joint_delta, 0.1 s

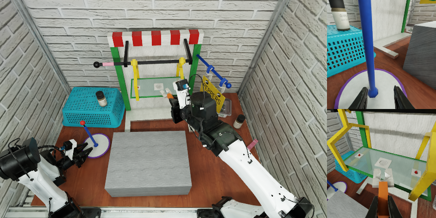R joints 33 68 74 -22 3 1, 338 -97 389, 83 47 -30, 50 -87 0, 14. L joints 36 112 15 70 75 25, 299 319 72, 75 -65 -12, -65 -76 3, 36. Camera -115 -57 903, 62 0 -78, 0 -100 1

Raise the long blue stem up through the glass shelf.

R498505510494502501486 L502529522483491528499
